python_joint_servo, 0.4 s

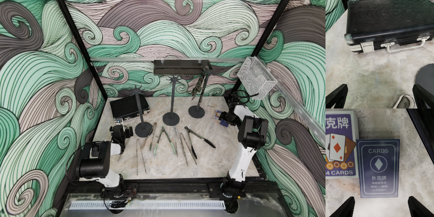R joints -14 123 93 -47 5 17, 447 -428 45, 22 -14 -97, -52 -85 1, 74. L joints 3 90 23 35 -7 -4, 377 343 64, 85 16 -51, 18 -98 -1, 94. Camera -130 60 887, 65 0 -76, 0 -100 0
right.servo_j([-0.237, 2.142, 1.628, -0.818, 0.089, 0.300])
right.gripper.move(0.074)
left.servo_j([0.055, 1.565, 0.408, 0.611, -0.119, -0.062])
left.gripper.move(0.094)

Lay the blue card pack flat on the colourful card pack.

right.servo_j([-0.239, 2.178, 1.613, -0.750, 0.082, 0.294])
